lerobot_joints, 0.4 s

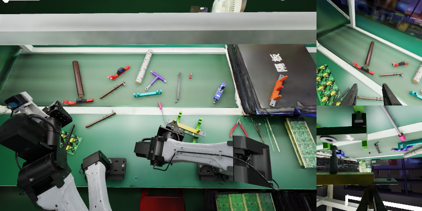R joints 80 96 62 -71 56 -70, 178 -56 144, 79 -29 -55, 36 93 3, 8. L joints 30 30 54 -49 2 -8, 185 373 322, 80 44 -41, 53 -84 13, 39. Camera 3 5 773, 38 2 -92, 1 -100 -2
{"right_j1.pos": 80.4, "right_j2.pos": 96.4, "right_j3.pos": 62.4, "right_j4.pos": -71.5, "right_j5.pos": 55.6, "right_j6.pos": -69.6, "right_grip.pos": 9, "left_j1.pos": 30.4, "left_j2.pos": 29.6, "left_j3.pos": 54.1, "left_j4.pos": -48.6, "left_j5.pos": 1.5, "left_j6.pos": -7.9, "left_grip.pos": 41}

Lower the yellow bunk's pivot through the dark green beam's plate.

{"right_j1.pos": 81.3, "right_j2.pos": 95.9, "right_j3.pos": 58.2, "right_j4.pos": -70.6, "right_j5.pos": 59.1, "right_j6.pos": -68.1, "right_grip.pos": 0, "left_j1.pos": 30.4, "left_j2.pos": 29.6, "left_j3.pos": 54.1, "left_j4.pos": -48.0, "left_j5.pos": 1.2, "left_j6.pos": -8.1, "left_grip.pos": 42}
